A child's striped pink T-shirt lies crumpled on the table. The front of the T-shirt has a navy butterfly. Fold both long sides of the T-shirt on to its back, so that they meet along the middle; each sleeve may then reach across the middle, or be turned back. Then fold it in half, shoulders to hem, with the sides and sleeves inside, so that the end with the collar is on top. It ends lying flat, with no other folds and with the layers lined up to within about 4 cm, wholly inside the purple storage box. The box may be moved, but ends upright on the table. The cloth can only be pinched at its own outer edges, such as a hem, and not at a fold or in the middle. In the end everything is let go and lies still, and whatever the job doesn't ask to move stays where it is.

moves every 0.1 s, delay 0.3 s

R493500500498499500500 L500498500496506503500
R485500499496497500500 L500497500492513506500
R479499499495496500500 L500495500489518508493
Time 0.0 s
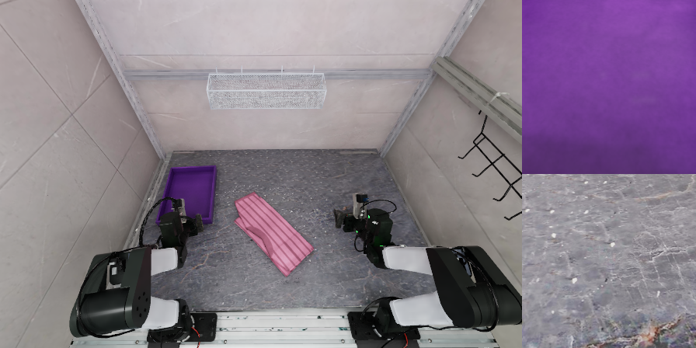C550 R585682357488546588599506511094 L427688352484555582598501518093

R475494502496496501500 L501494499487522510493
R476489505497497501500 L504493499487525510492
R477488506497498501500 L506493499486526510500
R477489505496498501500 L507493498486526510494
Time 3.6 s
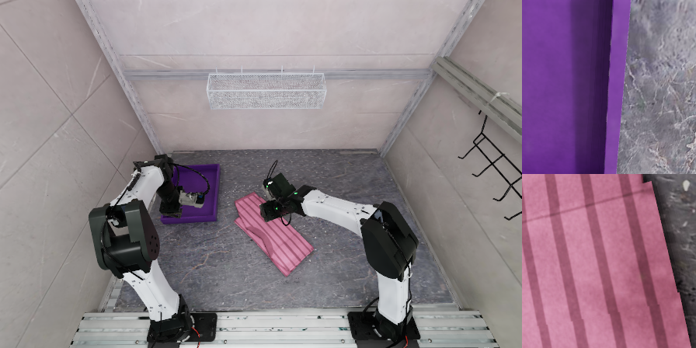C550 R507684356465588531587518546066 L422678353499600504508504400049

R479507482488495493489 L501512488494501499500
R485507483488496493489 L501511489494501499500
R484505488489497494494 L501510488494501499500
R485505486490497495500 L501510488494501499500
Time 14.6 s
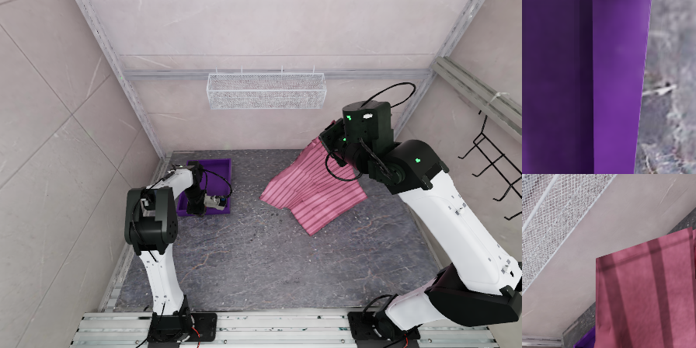C550 R544588362488541591561575474012 L438697361499600499505499400030

R520428492524514502490 L501500499500500499493
R518430490523512503490
R521426489525514502490 L501500498499500500493
R525422488526516502490 L501500498499500500493
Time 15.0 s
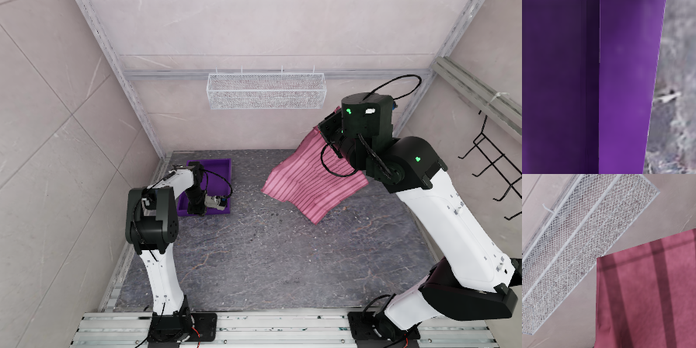C550 R544579363496529596561576479012 L438697361499600500506500400023

R523430487522513503490 L501500497499500500495
R523441485518510504490 L500500497
R525440483518510504490 L500500497499500500494
R524436483520511503490 L500500497499500500494
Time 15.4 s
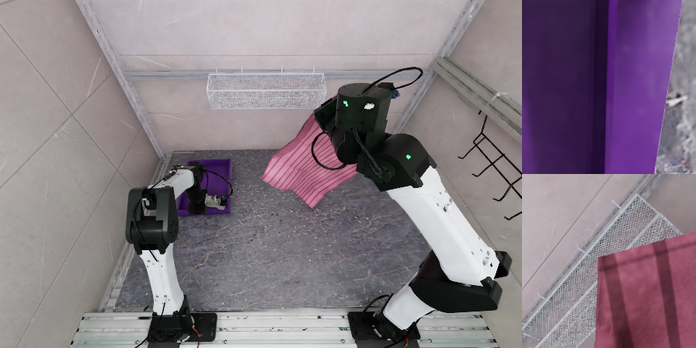C550 R543568365506513599563576486012 L439697362499600500506500400015

R522433483521511504490
R522443482518509504490
R523446481516508504490 L499500500500500500492
R524448480515507505490 L499500500500500500492
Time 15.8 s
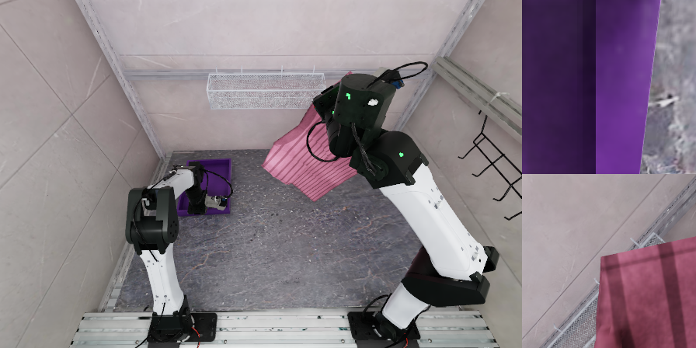C550 R544559366514502599564576490012 L439697361500600499506499400008

R522450481515507505490 L499500500500500500492
R521454481514506505490
R521457480512505504490
R521457479512504504490
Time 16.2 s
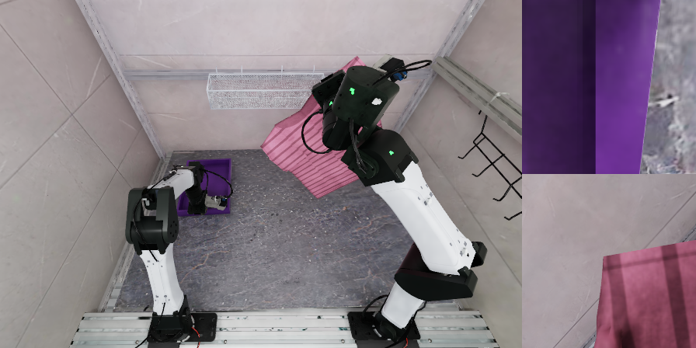C550 R544552367521492597565576492012 L439697361500600499506499400008

R521457478512503505490
R521458478511503505490
R520461479510503505490
R520466479509502505490
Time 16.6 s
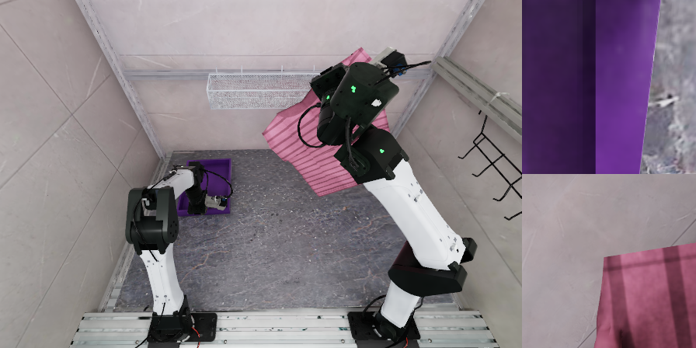C550 R545548368526486596566575494012 L439697361500600499506499400008

R519471479507501504490
R519473480506500504490
R518475480506500504490
R518475480506499504490
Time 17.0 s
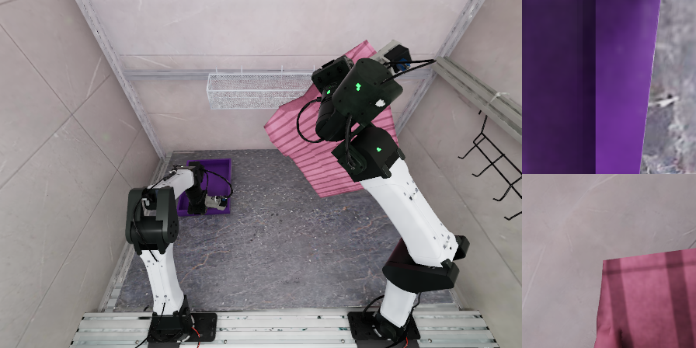C550 R545544367528482594565576495012 L439697361500600499506499400008

R517476480506499504490
R516479482505499504490
R512484486504499503490
R505493495
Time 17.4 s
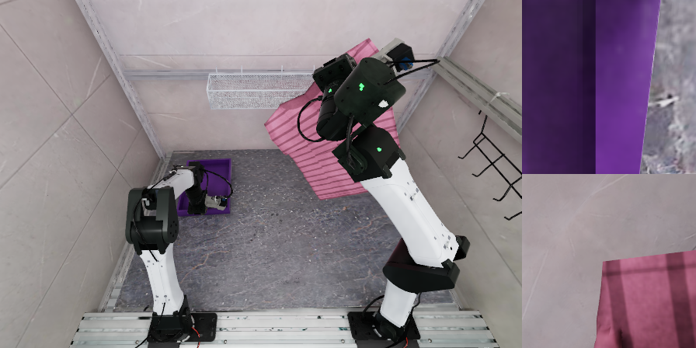C550 R546543366529480594565576496012 L439697361500600499506499400008

R497502502
R492507507498499497490
R492508507497499497490
R492508507498499497490
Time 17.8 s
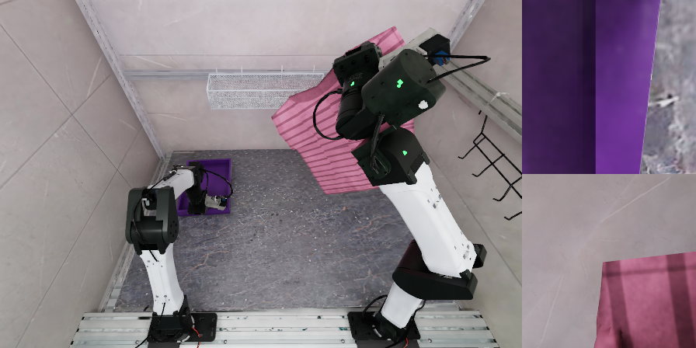C550 R552536360530476592561579501012 L439697361500600499506499400008

R492507507498499498490
R494506506
R496504504
hold
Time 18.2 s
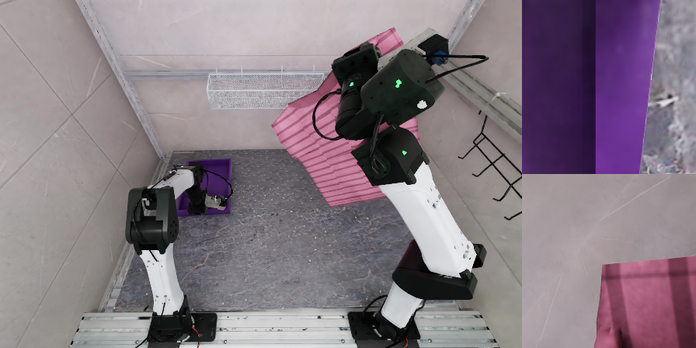C550 R551536361529477593562579500012 L439697361500600499506499400008

R502497498
R503496497
R503496498
R502498499
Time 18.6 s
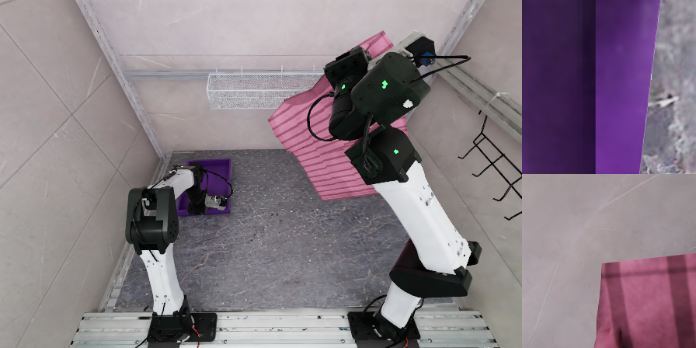C550 R549539363528478593564577499012 L439697361500600499506499400008

hold
hold
hold
hold
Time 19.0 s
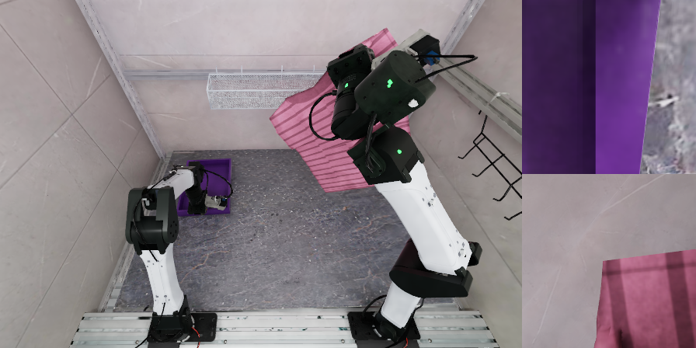C550 R550537362528477593563578500012 L439697361500600499506499400008

hold
hold
hold
hold
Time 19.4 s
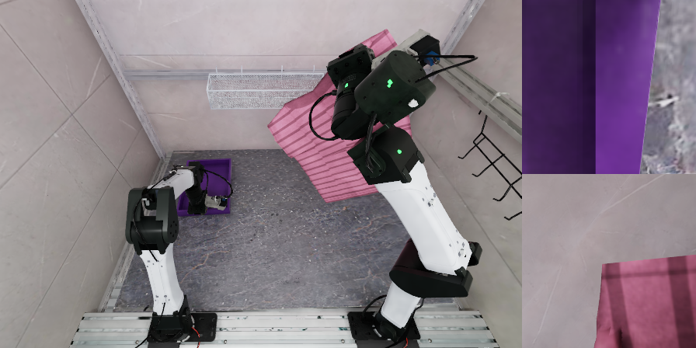C550 R550537362528477593563578500012 L439697361500600499506499400008

hold
hold
hold
hold
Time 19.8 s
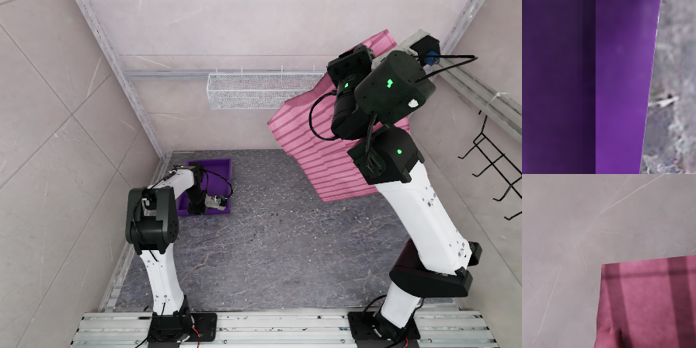C550 R550537362528477593563578500012 L439697361500600499506499400008

hold
hold
hold
hold
